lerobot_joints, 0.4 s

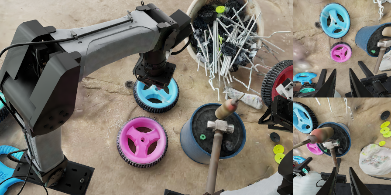R joints -28 106 86 -78 -8 -22, 285 -341 310, -5 18 -98, -13 -98 -17, 31. L joints -31 107 88 -66 7 -23, 308 5 307, 1 -14 -99, -14 -98 14, 31. Camera -4 3 857, 43 2 -90, 26 -96 10
{"right_j1.pos": -28.2, "right_j2.pos": 105.8, "right_j3.pos": 86.3, "right_j4.pos": -78.2, "right_j5.pos": -7.6, "right_j6.pos": -22.2, "right_grip.pos": 32, "left_j1.pos": -30.7, "left_j2.pos": 107.2, "left_j3.pos": 87.9, "left_j4.pos": -65.8, "left_j5.pos": 6.9, "left_j6.pos": -23.4, "left_grip.pos": 33}

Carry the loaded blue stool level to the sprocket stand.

{"right_j1.pos": -29.6, "right_j2.pos": 111.0, "right_j3.pos": 85.7, "right_j4.pos": -77.1, "right_j5.pos": -7.0, "right_j6.pos": -23.8, "right_grip.pos": 32, "left_j1.pos": -36.9, "left_j2.pos": 116.5, "left_j3.pos": 94.5, "left_j4.pos": -63.6, "left_j5.pos": 8.5, "left_j6.pos": -29.7, "left_grip.pos": 32}
